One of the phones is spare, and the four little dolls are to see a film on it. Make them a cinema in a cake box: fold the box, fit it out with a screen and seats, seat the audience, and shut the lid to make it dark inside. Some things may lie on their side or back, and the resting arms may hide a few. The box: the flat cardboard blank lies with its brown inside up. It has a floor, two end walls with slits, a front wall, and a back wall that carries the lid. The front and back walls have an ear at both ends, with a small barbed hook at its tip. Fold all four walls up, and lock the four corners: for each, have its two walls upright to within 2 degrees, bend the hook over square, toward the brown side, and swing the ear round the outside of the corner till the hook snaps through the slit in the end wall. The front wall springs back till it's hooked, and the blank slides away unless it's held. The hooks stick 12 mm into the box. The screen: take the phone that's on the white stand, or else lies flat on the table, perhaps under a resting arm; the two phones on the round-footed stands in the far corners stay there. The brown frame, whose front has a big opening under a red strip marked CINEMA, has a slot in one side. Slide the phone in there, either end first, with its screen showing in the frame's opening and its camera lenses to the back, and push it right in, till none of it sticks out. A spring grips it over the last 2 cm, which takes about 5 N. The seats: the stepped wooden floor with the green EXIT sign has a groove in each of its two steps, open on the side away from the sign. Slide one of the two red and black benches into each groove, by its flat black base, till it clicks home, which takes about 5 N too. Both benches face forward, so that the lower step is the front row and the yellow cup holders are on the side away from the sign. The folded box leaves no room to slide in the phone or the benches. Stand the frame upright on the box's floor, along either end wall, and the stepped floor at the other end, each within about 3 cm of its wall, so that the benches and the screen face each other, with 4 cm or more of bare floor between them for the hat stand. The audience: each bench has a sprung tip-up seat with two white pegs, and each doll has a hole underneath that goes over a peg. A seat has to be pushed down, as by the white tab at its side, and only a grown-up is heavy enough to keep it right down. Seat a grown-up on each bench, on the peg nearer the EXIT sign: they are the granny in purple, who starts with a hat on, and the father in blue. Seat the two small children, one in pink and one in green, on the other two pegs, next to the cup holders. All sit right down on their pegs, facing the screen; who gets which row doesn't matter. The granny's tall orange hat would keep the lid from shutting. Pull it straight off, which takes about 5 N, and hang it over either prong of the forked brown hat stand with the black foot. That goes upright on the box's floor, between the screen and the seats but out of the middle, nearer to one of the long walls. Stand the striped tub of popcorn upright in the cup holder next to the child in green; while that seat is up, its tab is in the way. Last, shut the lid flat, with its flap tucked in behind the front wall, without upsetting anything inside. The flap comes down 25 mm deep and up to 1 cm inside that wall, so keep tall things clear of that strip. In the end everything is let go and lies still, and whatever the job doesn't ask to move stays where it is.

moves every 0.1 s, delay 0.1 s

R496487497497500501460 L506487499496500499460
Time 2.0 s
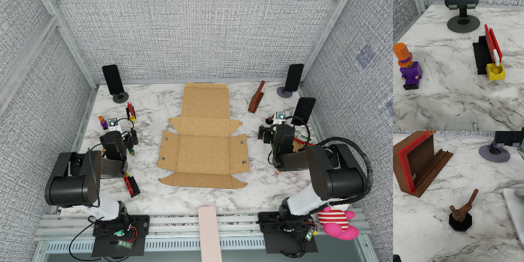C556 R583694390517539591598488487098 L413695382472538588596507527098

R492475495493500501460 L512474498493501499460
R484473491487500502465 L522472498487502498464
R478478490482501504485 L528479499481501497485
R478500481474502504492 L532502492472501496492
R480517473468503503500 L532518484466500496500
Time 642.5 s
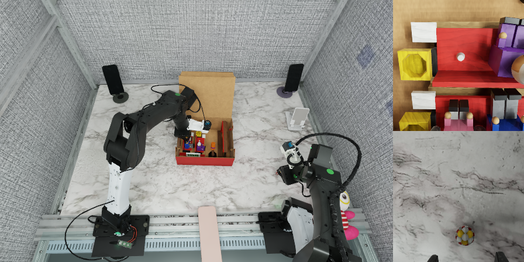C556 R583697338486586549596499528040 L486700377517599500494501400025

hold
L500486499
L500472499
L500459499
L500449501
L499461498
L497476495
L496488493
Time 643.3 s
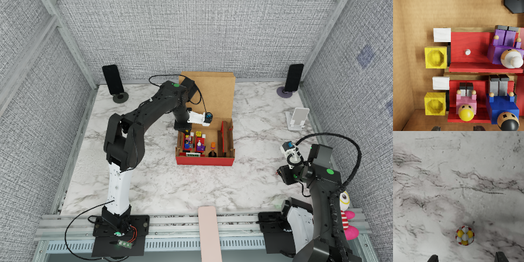C556 R583697338486586549596499528040 L487689379518598501494502400025

L497489495
L499489498
L500489499
L500489500
L501490501
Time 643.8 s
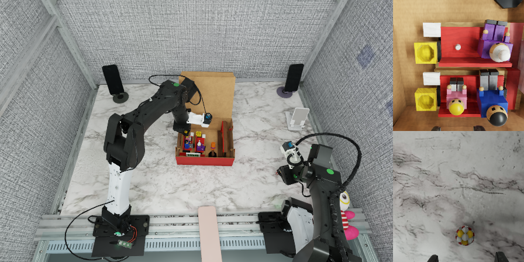C556 R583697338486586549596499528040 L486689377516599498494499400025

L501491501
L501492501
L500493501
L500494501
L500497501
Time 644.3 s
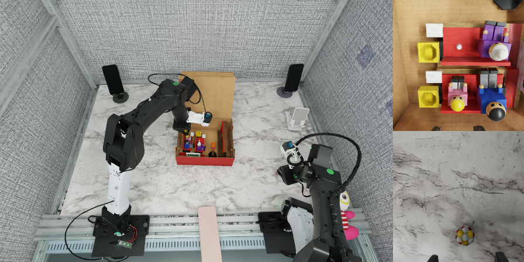C556 R583697338486586549596499528040 L486687377517599499494500400025

hold
hold
hold
L492499498501493503518
L485497496502485505518
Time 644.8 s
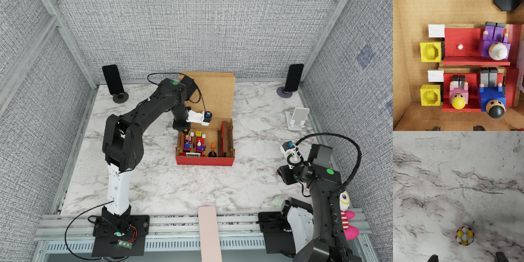C556 R583697338486586549596499528040 L486686377517599500494501400028

L478495493504479506510
L474495493505475507500
L474497495506474507500
L475499498506473507500
L474503498507472506500
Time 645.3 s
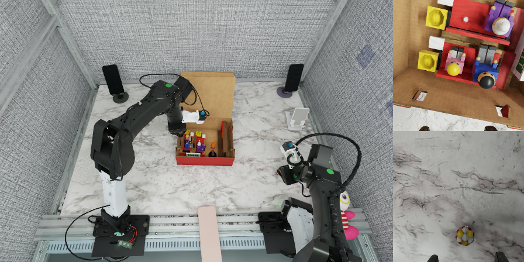C556 R583697338486586549596499528040 L479682373509599509517507402042

L473504498507472506500
L472504498508472505500
L473502500510471505500
L472503501511471504500
L471504501511471504500
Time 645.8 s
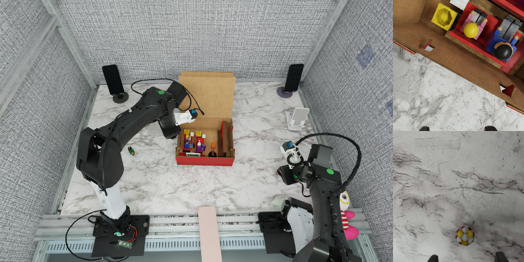C556 R583697338486586549596499528040 L470680370499598518545517412042

L471505501512471503500
L470505501512472503500
L470505501513472502500
L470505502514472502500
L471506502515472501500
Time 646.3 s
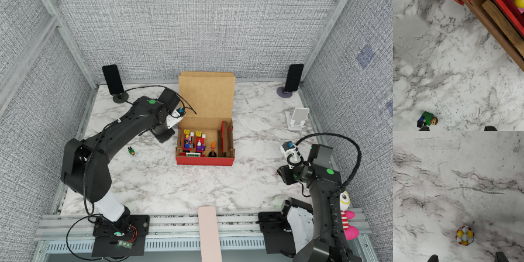C556 R583697338486586549596499528040 L461680367490595529569527433042

L471506502515472501500
L471506502516472501500
L471506503516473500500
L471507503517473500500
L472509503518473499500
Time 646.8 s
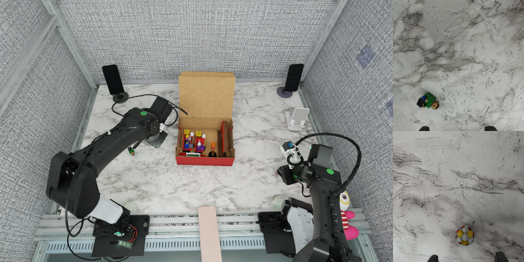C556 R583697338486586549596499528040 L451681364480590539586535464042

L473510503519474499500
L474511503519474499500
L475512505520474498500
L475513505521475498500
L476515505521475497500
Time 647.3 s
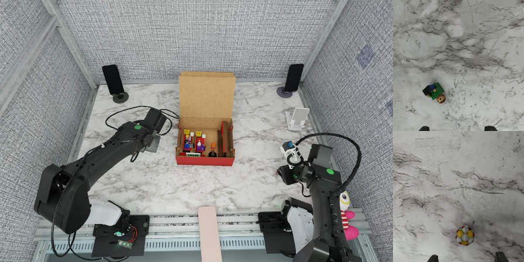C556 R583697338486586549596499528040 L444685362472583547593536492042

L476515505522475497500
L477515506523476496500
L478516505524476496500
L479516505525477495500
L479516506525477495500
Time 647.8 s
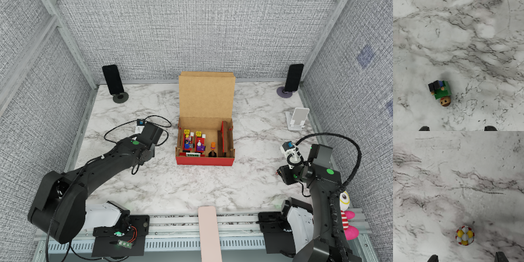C556 R583697338486586549596499528040 L437692360464575555593528523042

L480514506525479495500
L482511506523481496500
L484508506521484496500
L487504506516487498500
L487504504513489499500
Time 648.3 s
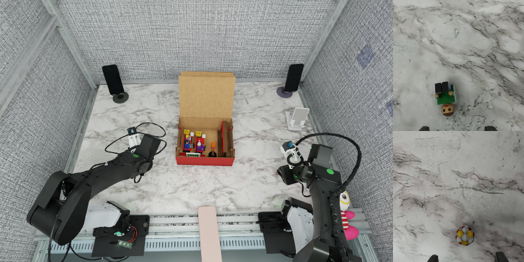C556 R583697338486586549596499528040 L433698361458566563588514545042

L487506502512490499500
L486510499510490500500
L485511498510490500500
L486510499510490500500
L487509499509491500500
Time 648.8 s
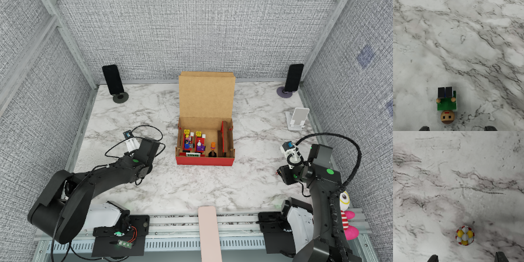C556 R583697338486586549596499528040 L431700361456560567585504552042

L489506500507492501500
L490504500505494502500
L490503499503495503500
L490505497502495503500
L490506496501495504500
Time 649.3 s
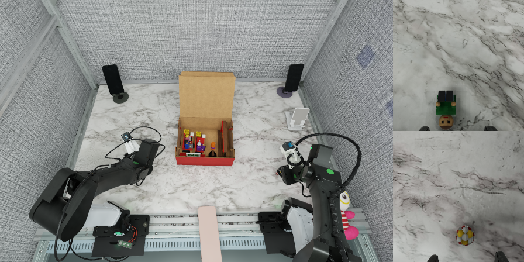C556 R583697338486586549596499528040 L430701362455557568583499556042

L492505497500496503500
L495502498
L497499500
hold
hold
